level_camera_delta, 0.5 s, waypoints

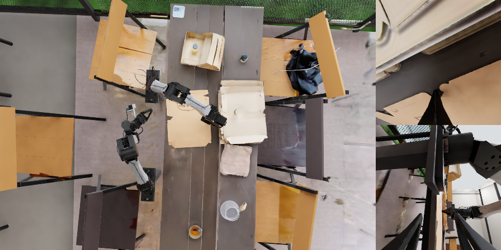R -227 1965 152, 74 11 67, 14 -99 2, 61. L 136 1974 122, 0 100 1, -47 1 -88, 0. Camera 1987, 0 100 3, 100 0 0

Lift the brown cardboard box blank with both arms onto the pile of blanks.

R500500500500500500499 L481493505497501496500
